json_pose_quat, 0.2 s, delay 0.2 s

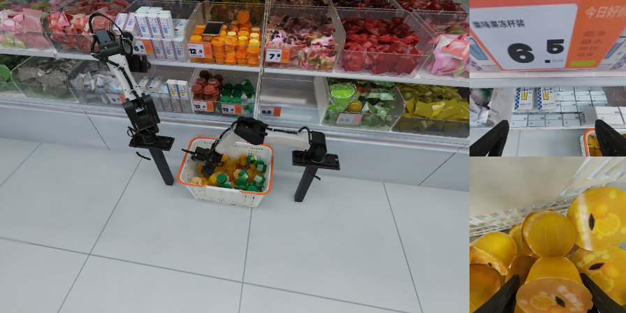R 54 147 130, 26 28 -92, 96 -21 20, 68. L 192 442 686, 83 -2 -55, -2 -100 1, 94. Camera -677 -130 1198, 62 10 -78, 15 -99 -1
{"right": {"position": [0.054, 0.147, 0.130], "rotation": [0.026, -0.753, -0.628, -0.195], "gripper": 0.068}, "left": {"position": [0.192, 0.442, 0.686], "rotation": [0.008, 0.882, -0.006, 0.472], "gripper": 0.094}}

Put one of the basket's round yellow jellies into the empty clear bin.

{"right": {"rotation": [0.026, -0.754, -0.627, -0.195], "gripper": 0.058}, "left": {"rotation": [0.008, 0.881, -0.006, 0.473]}}
